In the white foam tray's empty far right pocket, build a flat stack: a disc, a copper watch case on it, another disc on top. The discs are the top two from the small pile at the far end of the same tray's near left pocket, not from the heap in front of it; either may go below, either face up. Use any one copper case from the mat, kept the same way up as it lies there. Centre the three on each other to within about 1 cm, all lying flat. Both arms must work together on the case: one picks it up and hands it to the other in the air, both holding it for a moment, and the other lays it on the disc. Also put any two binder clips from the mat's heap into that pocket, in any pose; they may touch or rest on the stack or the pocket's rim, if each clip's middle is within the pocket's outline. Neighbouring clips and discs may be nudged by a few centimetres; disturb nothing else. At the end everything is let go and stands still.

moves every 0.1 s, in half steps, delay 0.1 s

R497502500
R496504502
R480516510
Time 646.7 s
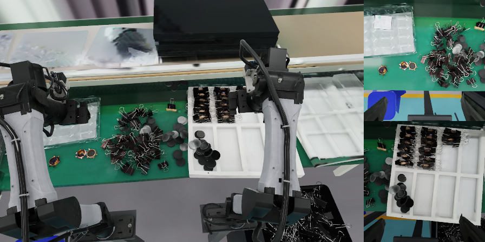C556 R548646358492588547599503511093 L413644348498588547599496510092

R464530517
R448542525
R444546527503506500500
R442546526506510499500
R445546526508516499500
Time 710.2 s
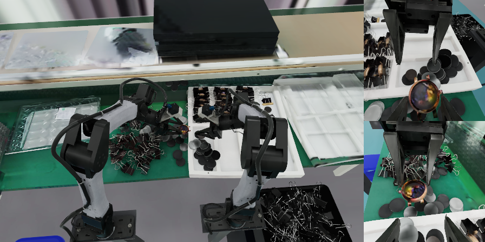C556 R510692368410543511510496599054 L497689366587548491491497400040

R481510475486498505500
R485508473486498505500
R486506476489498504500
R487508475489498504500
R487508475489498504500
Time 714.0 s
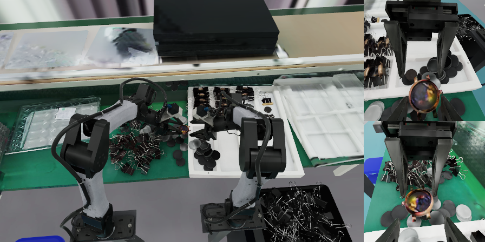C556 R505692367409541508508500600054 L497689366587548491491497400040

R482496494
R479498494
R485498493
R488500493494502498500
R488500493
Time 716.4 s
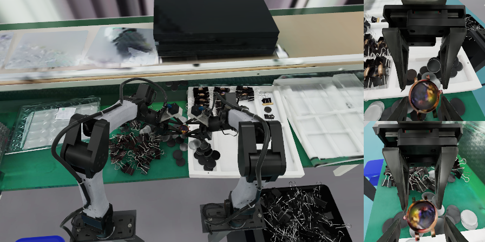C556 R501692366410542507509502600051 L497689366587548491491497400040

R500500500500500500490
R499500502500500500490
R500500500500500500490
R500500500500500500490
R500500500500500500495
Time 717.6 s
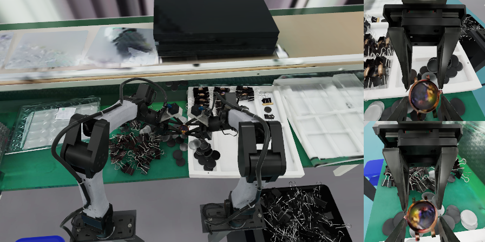C556 R501692366410542507509502600040 L497689366587548491491497400043

L498500499500500500511
hold
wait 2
R508500499 L480500503
R520500497 L460500502
R547498498500506500500 L439494511
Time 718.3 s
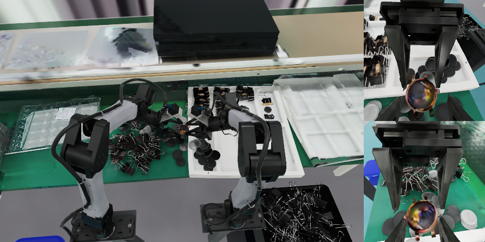C556 R501692365410543507509503600040 L496690365586549489491494401057

R572496502504512501500 L421488520508500496500
R590492511507522501500 L416480524514502495500
R591490510510528497500 L417480522514504495500
R591492507507534498500 L420478522514506495500
R592496505501536496500 L422480523514506495500
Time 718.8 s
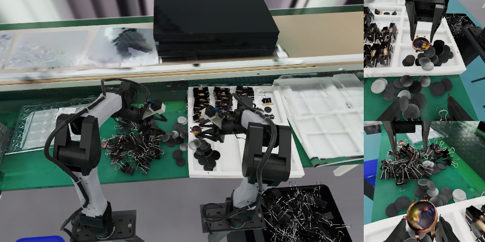C556 R515692365412544518523505597040 L480684366586550490493492401057

R593502511495538496500 L423482521514506495500
R593504514495540496500 L423482521514506495500
R593506517492540497500 L448494521512504497500
R594506519492542497500 L474512518512504497500
R594506522492542497500 L490522510
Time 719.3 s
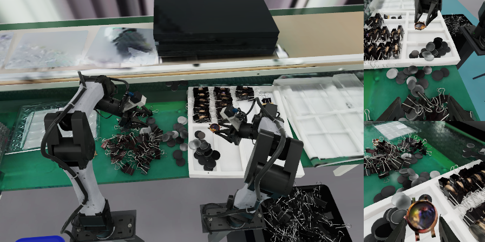C556 R533692367421546540547503588040 L466676369587549492492497400057

R594506522490542497500 L495524506
R592506525488544499500 L495524506
R594506529488544499500 L495524506493500499500
R595506528487544500500 L495524506493500499500
R596508529487546500500 L495524506493500499500
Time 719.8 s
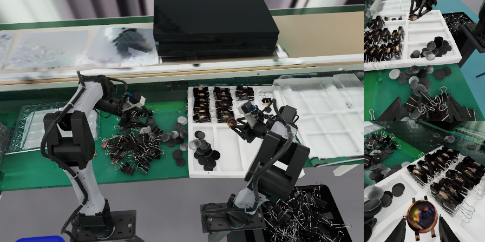C556 R551692373436550559569503573040 L465676369587549492491500400057

R600508531488546499500 L495522506
R600510531487546500500 L495522506
R602512531486548502500 L495522506
R607512535486548502500 L495522506
R609512539488548503500 L496518505
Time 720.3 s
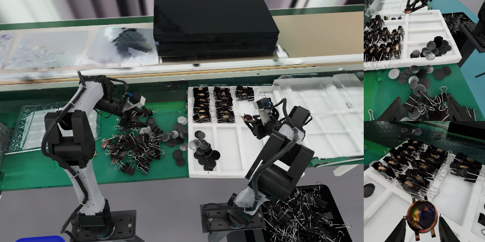C556 R567693379455553572586502552040 L465677369587549491490499400057

R611512540489550501500 L498510503
R607518542489550501500 L499504502
R605524543488550499500 L499506502
R603532549488552499500 L499506502
R598540553488552499500 L497504500
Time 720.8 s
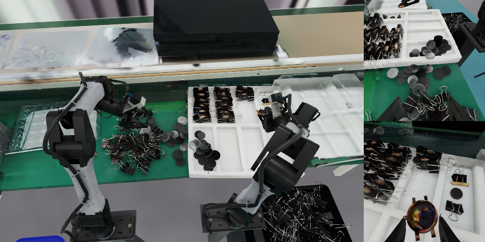C556 R584695387477556580596502527040 L465678369587548490490498400057

R582546554489544501500 L497504500
R564548552490534503500 L499506502
R547542547493526502500 L499506502
R536526533496518499500 L499506502
R531522529497512498500 L499506502
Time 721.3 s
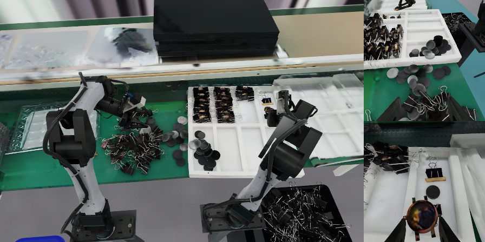C556 R595704395494560580600503506040 L465678369587548490490498401057

R527518531500508497500 L499506502
R523520533498506499500 L499506502
R519522527 L499504502
R519518527
R520516526
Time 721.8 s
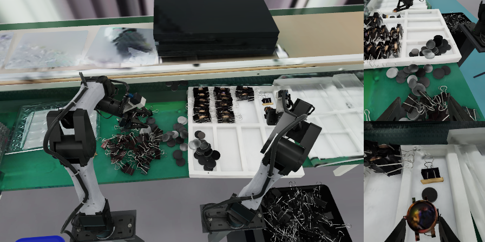C556 R596707398496561579600503503040 L465679369587548490490497401057

R520516526
R520516526
R518512522
R517510518
R516506515
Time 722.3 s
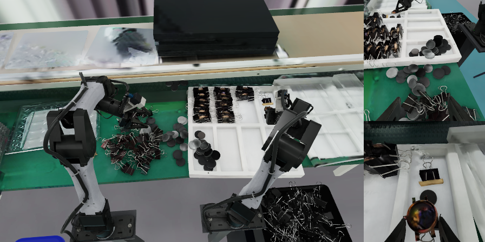C556 R597709400496561579600503502040 L465679369587548490490497401057

R516506515
R517506513
R517506513
R517506513
R517506513
R516506515
R513506510
R508502506
R506500505
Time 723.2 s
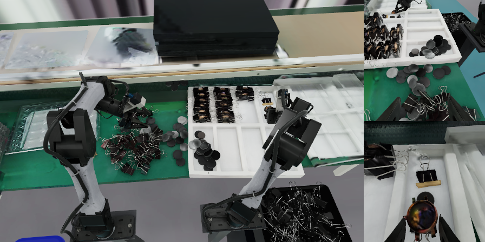C556 R598710402497561579600503502040 L465679369587548490490497401057

R506500505
R505502504
R505502504
R505502504
R505502504
R505502504
R505500504
R503500502
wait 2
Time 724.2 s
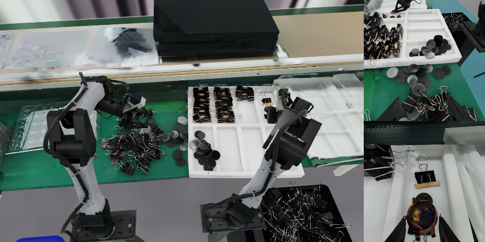C556 R599710402498561579600502501040 L465679369587548490490497401057

hold
R502508514
R502512524
R499516527
R498516522
R501512516
R503512512
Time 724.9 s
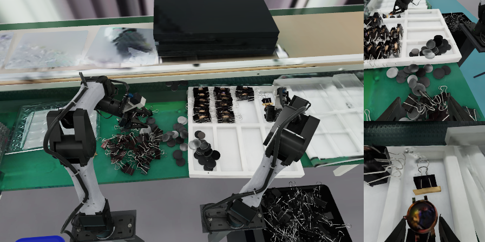C556 R599713406498561579600502501040 L465679369587548490490497401057

R501512511
R500514510
R498516506
R499512504
R499506502
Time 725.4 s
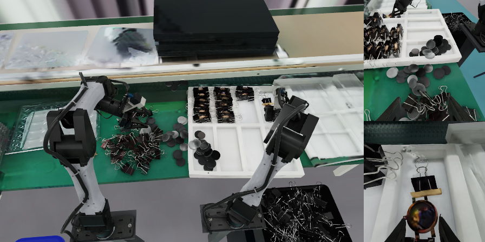C556 R599715408498561579600502501040 L465679369587548490490497401057

hold
hold
hold
R499498502501500498522
R499498502501500498522
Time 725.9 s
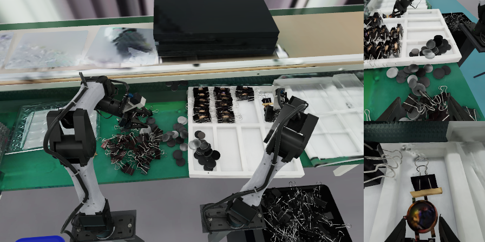C556 R599716409498561579600502501044 L465679369587548490490497401057

R498502499500500500512
R500504497
R500502497
R500504497
R498494483
R496484472
R495468448
R491450427
R491434417498500499500
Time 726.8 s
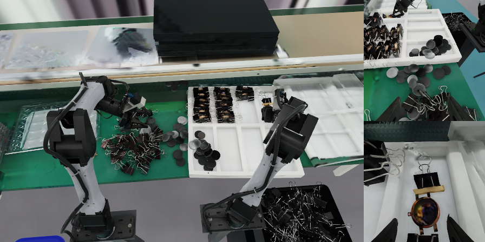C556 R598715406498562579600502501060 L465679369587548490490497401057

R493430414497498498500
R479436416494496498500
R471444417494496498500
R454450422491496498500
R446456426491496498500
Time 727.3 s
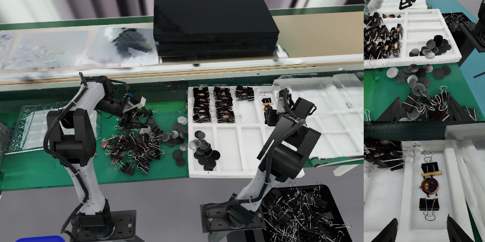C556 R594702392498565576600503500060 L465679369587548490490497401057

R435468437490496497500
R427478444490498497500
R416492455487498497495
R414498461486502499500
R413504466486504499500
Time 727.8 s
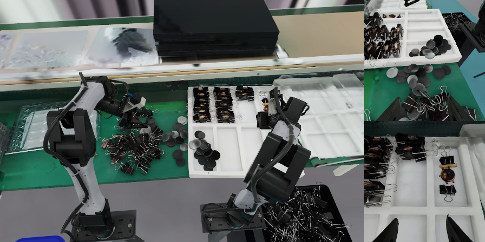C556 R581695383497570572600501503057 L465679369587548490490497401057

R416508468484506501500
R419512468484508501500
R420514469483510499500
R422514467483510499500
R426512468483512499500
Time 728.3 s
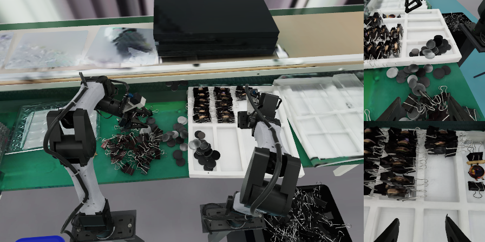C556 R560694381495575566600501506056 L465679369587548490490497401057

R429512468486512499495
R429510471486512499495
R431506472487512497500
R433502476487512497500
R434496484491512498500
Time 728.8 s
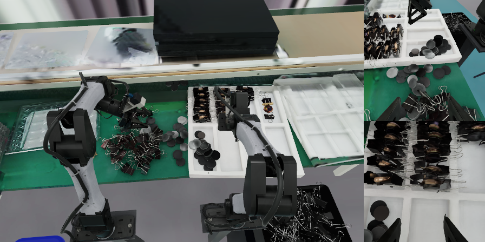C556 R541697377495582557600502507052 L465679369587548490490497401057

R433494491493512499500
R435508490490512497500
R436518488487512497500
R463514492492512497500
R476522494494512498495
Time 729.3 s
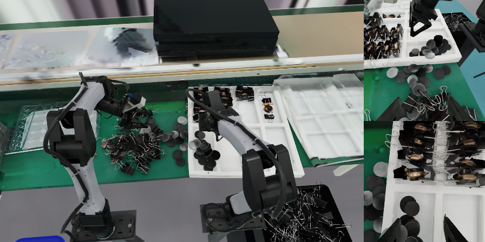C556 R524698375495586551600502506052 L465679369587548490490497401057

R482528494494512498495
R476534494492508497500
R487522497497506498500
R497518500500506497500
R504518501
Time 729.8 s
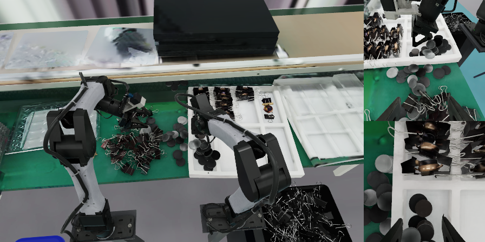C556 R518703374497588547600502503047 L465679369587548490490497401057

R506528495
R509532489495502496500
R512538481494502495500
R513540480492502494500
R513540480492502494500
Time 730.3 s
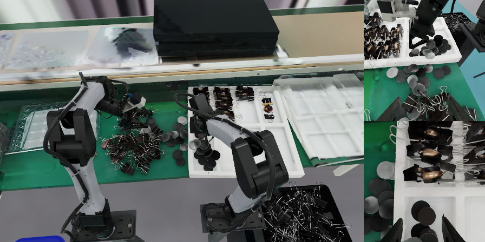C556 R517705376497587549600503502047 L465679369587548490490497401057

R513538480492502494500
R513532480494502495500
R513526480494502495500
R513522480494500495500
R513522480494500495500
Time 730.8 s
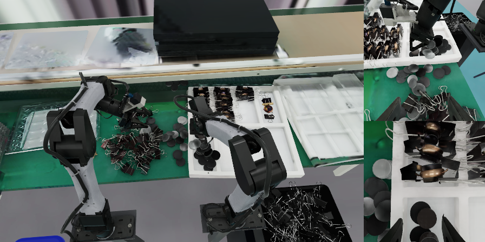C556 R517708376497587549600503501047 L465679369587548490490497401057

R513522480494500495500
R513522480494500495500
R513522480494500495500
R513522480494500495500
R509516485496500495500
R506508492
R505502496
hold
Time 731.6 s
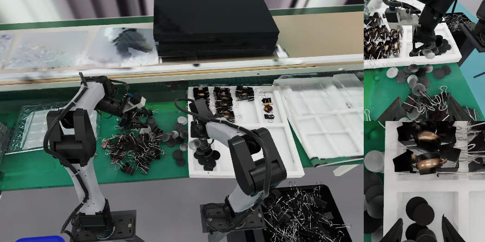C556 R518710374498589546600501501047 L465679369587548490490497401057

hold
R504510498
R504520498
R504524495
R504526495
R504522495
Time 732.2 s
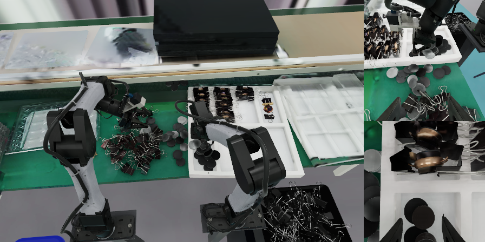C556 R518713374498588547600502501047 L465679369587548490490497401057

R502520497
R502518497
R502518497
R502518497
R502514497
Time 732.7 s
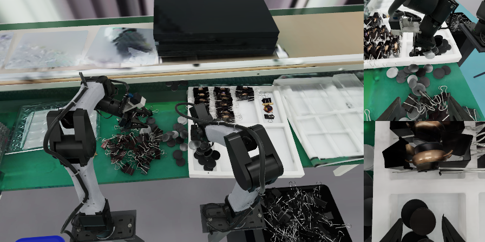C556 R518716374498588547600501501047 L465679369587548490490497401057

R502508497
R501504498
R504504498
R502504497
R502504497
R502504497
R502504497
R502504497
R502504497
R501504498
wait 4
R501502498498500499495
R501502498497500500495
